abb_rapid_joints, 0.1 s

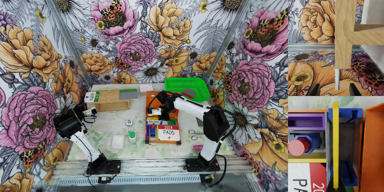R joints 35 104 80 -56 -11 -51, 285 -60 104, 2 26 -97, 100 -7 0, 5. L joints 40 119 39 79 41 90, 415 510 131, 100 -1 0, 0 -1 -100, 41. Camera -155 65 881, 65 -2 -76, -2 -100 0
T_ROB_R: MoveAbsJ [34.6,104.4,80.1,-56.3,-11.4,-50.6], vmax, fine, tool0;
T_ROB_R: g_MoveTo 4.5;
T_ROB_L: MoveAbsJ [40.4,118.9,39.2,79.2,40.5,90.0], vmax, fine, tool0;
T_ROB_L: g_MoveTo 41.0;

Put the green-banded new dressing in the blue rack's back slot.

T_ROB_R: g_MoveTo 0.0;
T_ROB_L: MoveAbsJ [39.7,120.9,41.2,79.7,40.8,89.6], vmax, fine, tool0;
T_ROB_L: g_MoveTo 42.0;
